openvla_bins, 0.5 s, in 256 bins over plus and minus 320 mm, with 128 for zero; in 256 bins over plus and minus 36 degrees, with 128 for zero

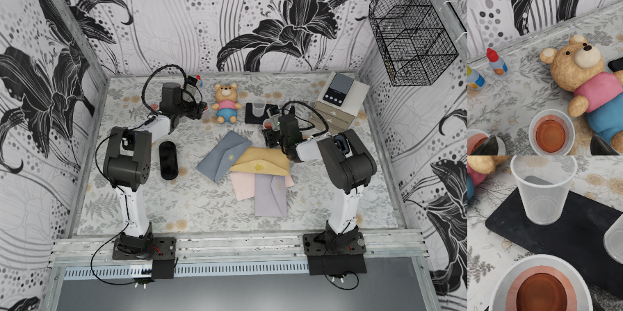R 147 -103 1136, -31 -37 88, 92 -35 17, 58. L -142 -209 1103, 40 -40 82, 87 43 -22, 75. Camera 995, 0 -46 -89

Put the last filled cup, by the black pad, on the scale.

128 128 128 128 128 128 133 125 133 127 128 127 126 209
